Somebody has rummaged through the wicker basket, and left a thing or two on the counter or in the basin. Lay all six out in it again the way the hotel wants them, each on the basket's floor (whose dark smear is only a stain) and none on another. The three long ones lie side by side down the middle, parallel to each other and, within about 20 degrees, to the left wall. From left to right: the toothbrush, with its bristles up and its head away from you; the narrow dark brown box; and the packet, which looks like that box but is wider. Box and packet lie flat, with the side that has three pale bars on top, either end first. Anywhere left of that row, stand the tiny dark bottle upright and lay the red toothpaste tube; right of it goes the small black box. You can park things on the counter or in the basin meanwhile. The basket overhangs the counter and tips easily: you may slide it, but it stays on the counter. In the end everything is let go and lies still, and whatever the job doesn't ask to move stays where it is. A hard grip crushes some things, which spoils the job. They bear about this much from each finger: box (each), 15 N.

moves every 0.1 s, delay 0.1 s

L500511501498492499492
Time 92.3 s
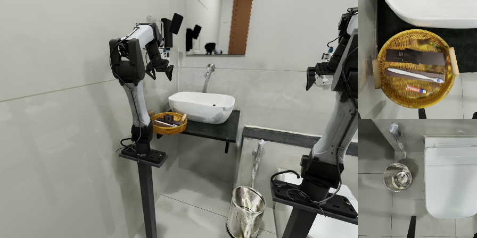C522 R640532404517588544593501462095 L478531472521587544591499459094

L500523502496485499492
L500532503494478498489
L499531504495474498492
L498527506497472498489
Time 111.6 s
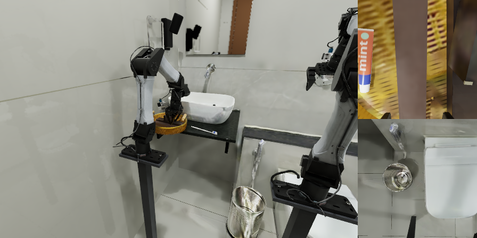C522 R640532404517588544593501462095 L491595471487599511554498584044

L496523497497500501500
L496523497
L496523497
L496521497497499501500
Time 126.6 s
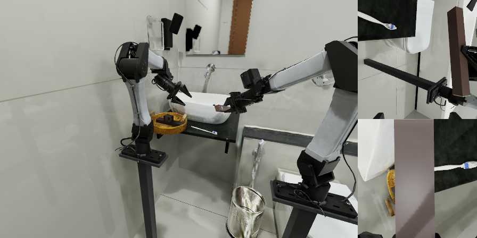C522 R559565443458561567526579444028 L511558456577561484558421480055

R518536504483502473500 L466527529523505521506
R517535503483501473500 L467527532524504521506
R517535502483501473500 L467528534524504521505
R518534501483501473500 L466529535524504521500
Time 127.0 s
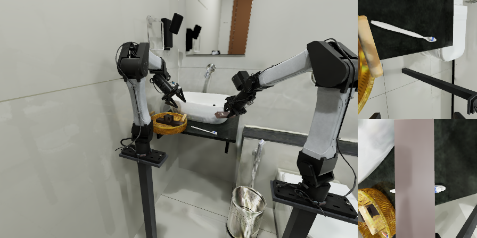C522 R563575447476578558542562434028 L503565464565576497570439463061

R519534500483502473500 L465531534523504521500
R520533500483502472500 L465531534522503522500
R521532500483502472500 L465530535523503522500
R522531500483502472500 L465528536523503522500
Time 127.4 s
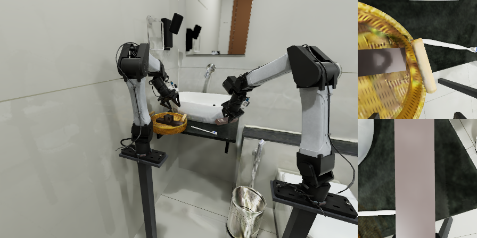C522 R566584450497589546554540426028 L494572474550585514578463450063

R522531498483502472500 L465527537524503521500
R522529496483502473500 L467523536523503520500
R519523493486502478500 L474517529519502516500
R517522492488502482500 L482509521513501511500
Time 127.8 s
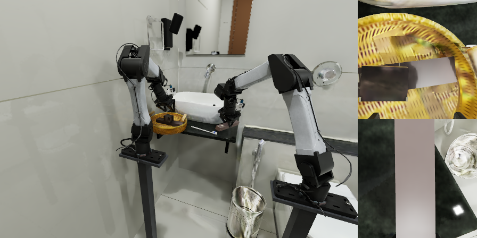C522 R570592453517592534560517422028 L486581482535588530581487442063

R515521491491502486500 L489504514508501507500
R512521494492502488500 L492502508505500505500
R510520494493501490500 L493504503502500503500
R508516496494501491500 L493504501
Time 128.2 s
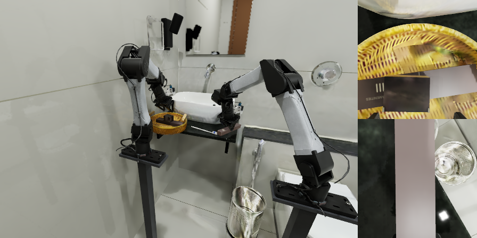C522 R572598453527592528560506421028 L484581486531587538581497441063

R507514495495501493500 L494505500
R505512496496501494500 L495505499
R505513495497501495500 L497504499
R504514495497501495500 L499502499
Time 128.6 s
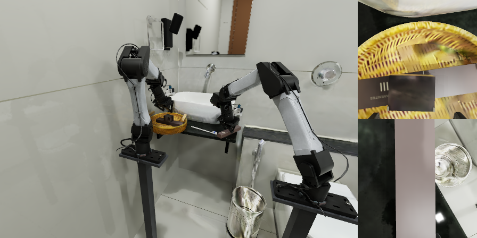C522 R573601453530592526560503420028 L483582487530587538581498441063

R505515494497501495500
R505515492496501495500
R506514491495501495500
R506513491495501495500
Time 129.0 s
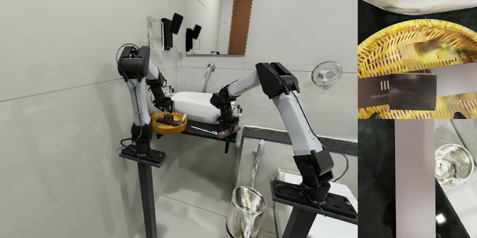C522 R573602453530591527560504420028 L483582486529588538581499441063

R506512491495501495500
R506511491495501495500
R506511491495501495500
R505509492496501496500
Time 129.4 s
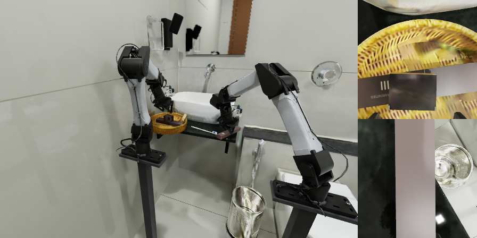C522 R573603453531591527561503420028 L483582486529588538581499441063

R504505494497501497500
R503502495
R502502496
R501502497
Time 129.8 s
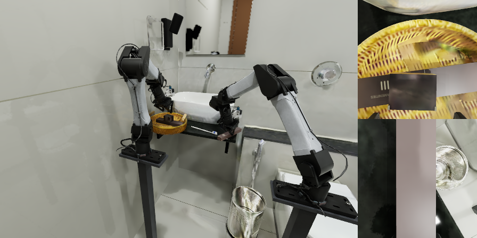C522 R574604452533591525561500420028 L483582486529588538581499441063

R501502497
R500502498
hold
hold
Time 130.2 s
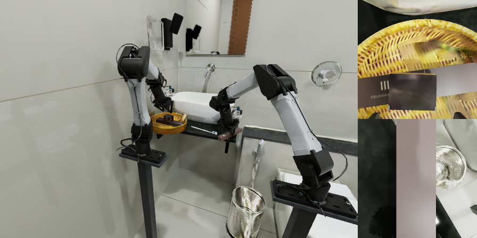C522 R574605452534591524560499420028 L483582486529588538581499441063

hold
R500501500500500501514 L502505506
R499501500500500501512 L504509511500501500500
R499485501500500501507 L504515514
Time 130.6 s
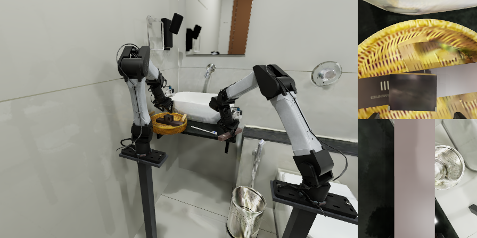C522 R574605451535591523560497420036 L483583487529588538581499441063

R498471502 L504516515
R504463494502496503500 L504514512503501500500
R510459486504492504500 L503514508503501500500
R515457478505489505500 L502515504
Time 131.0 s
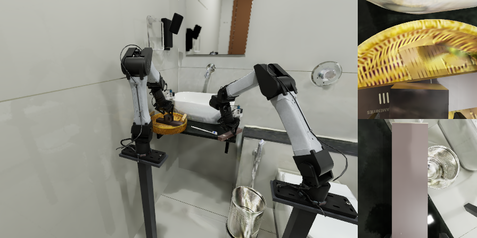C522 R575602449536591520561494421039 L483589490529588537581498441063

R516451480507487507500 L502510504502501500495
R516451486509486508500 L502504504502501500495
R515456486509485508500 L502500504502501500495
R514459484508484507500 L502499503502501500495
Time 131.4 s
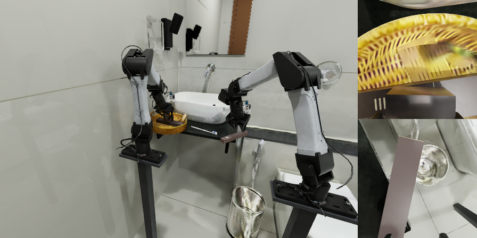C522 R582592438531592523569495428039 L483593490529588537581498441058

R514460483508484507500 L502500502501501500495
R513461484508484507500 L502500501501501500495
R514460483508484507500 L502500500501501500495
R515461481508483506500 L501501500500501500495
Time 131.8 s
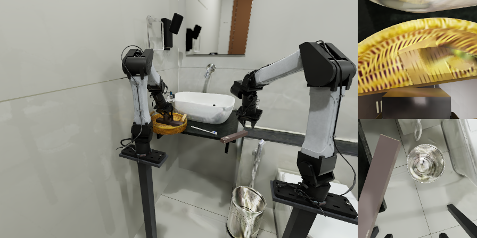C522 R588583430524593528577500437039 L483592491529588538580499441051

R515463480507484506500 L501501500500500500495
R515464477507483505500 L500500500500500500495
R515464476506483505500 L500500500500500500495
R514466475506483505500 L500500499500500500495
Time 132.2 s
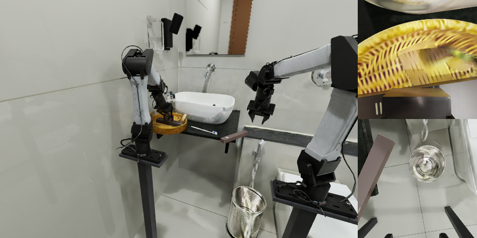C522 R594573422516593534584505447039 L484592491530588538580499440046

R514466474505482505500 L500500499500500500495
R513467473505482505500 L500500499500500500509
R512470474505482505500
R505476482505485504500
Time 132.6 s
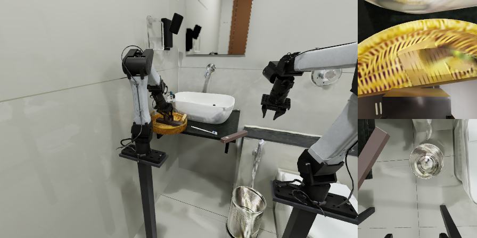C522 R601564413508593537590509457039 L484592491530588538580499440046

R502477486506486503500
R501477490507487503500
R504474492508489503500
R503472495510490503500
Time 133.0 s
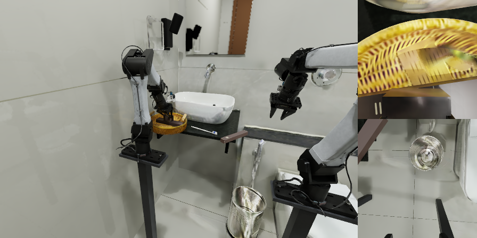C522 R604562407502594534593510465039 L484593491530588538580499440046

R500473497510490503500
R499476498510491503500
R499477499510492502500
R500477500510493502500
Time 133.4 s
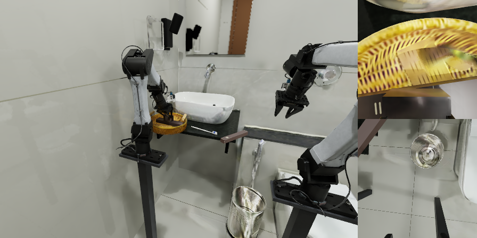C522 R606559404499594534595512470039 L484593491530588538580499440046

R500476500511493502500
R500477501511494502500
R498479503511495501500
R497481505510495501500
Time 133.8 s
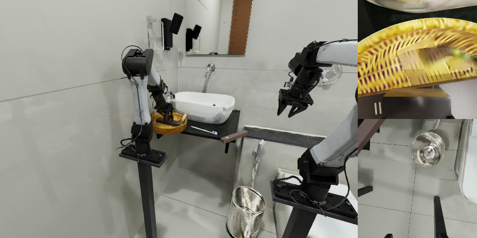C522 R607557402497594534595513473039 L484593491530588538580499440046

R497482506510496501500
R497482507511497501500
R498483507511498501500
R498484507510498500500
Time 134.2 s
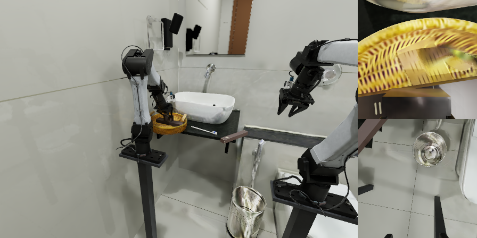C522 R607556402495593535596514475039 L484593491530588538580499440046

R499488507508499500500
R500494507504499500500
R500499504
R500500502
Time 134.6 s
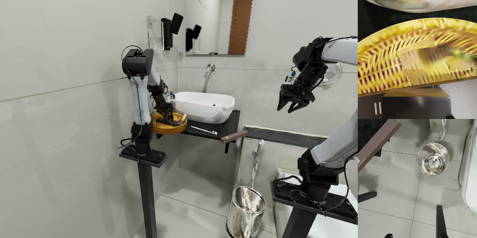C522 R606553403494590542596516478039 L484593491530588538580499440046

hold
hold
hold
hold
hold
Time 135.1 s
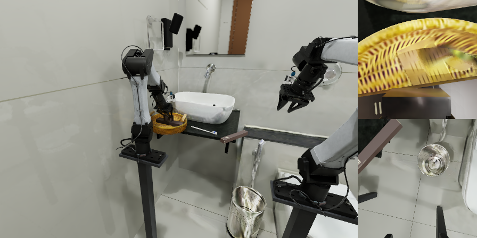C522 R606553403494590542596517478039 L484592491530588538580499440046

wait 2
L500485500
L500470500
L502471497500508500500
L505476497502516500500
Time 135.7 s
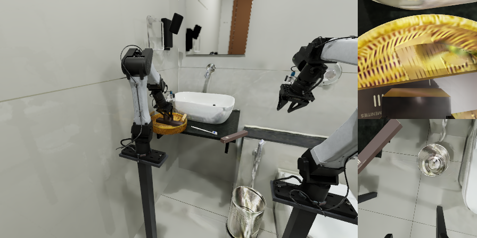C522 R606553404494590542596517478039 L484589489529588537580499440046

L507489491500523500500
L508497486499527499500
L508495488500528499500
L509495489500529498500
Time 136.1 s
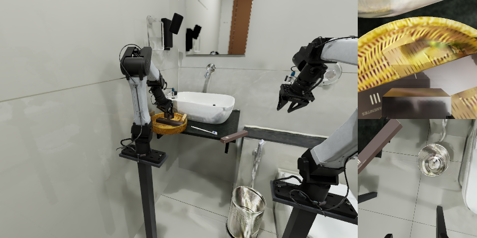C522 R606553404494590542596517478039 L485586486535589531566500425046

L510496489500530498500
L510498488499530497500
L509499486499530497500
L509499486499530497500
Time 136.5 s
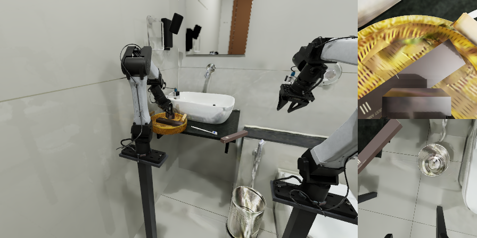C522 R606553404494590542596517478039 L487584482542589520543500410046

L509498486499529497500
L509498486498529497500
L509498485498529497500
L510498483497529497500
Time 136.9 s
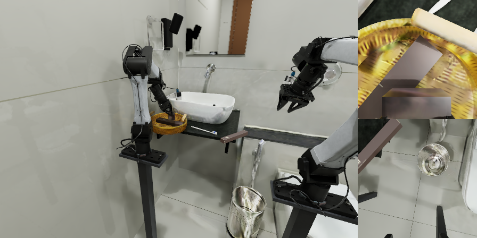C522 R606553403494590542596517478039 L489584479545589509516501401046

L510499482497529496500
L510499481497530496500
L511499481496530496500
L511499481496529496500
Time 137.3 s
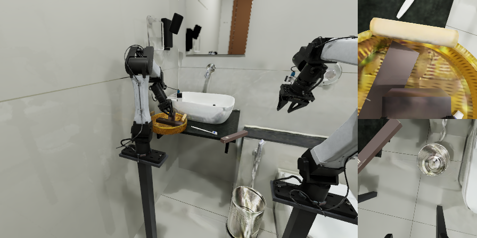C522 R606553403494591542596516478039 L490584475545589496489501401046

L511500481496528497500
L510501480496527497500
L510504481495526497500
L509507483495525498500
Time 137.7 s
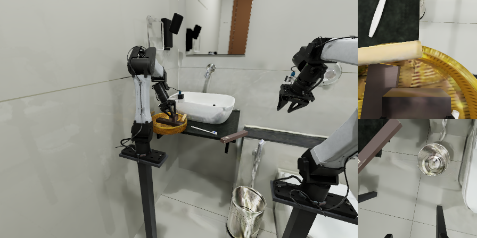C522 R606553403494591542596516478039 L493584470543589484462502408046

L508512488495518499500
L506514492495511499500
L505513495495506500500
L504513497496504500500
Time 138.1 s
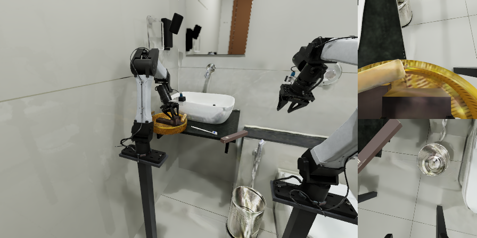C522 R606553403494591542596516478039 L496587468541588475446501416046

L504514497496503500500
L504514498496502500500
L503515497495501500500
L503516496495501500500
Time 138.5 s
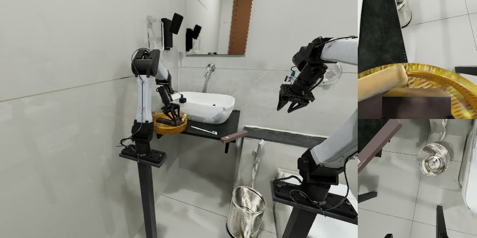C522 R606553403494591542596516478039 L497589468540588475444502417046

L502513495495501500500
L501511495495501500500
L501508496495500500500
L500508495495500500500
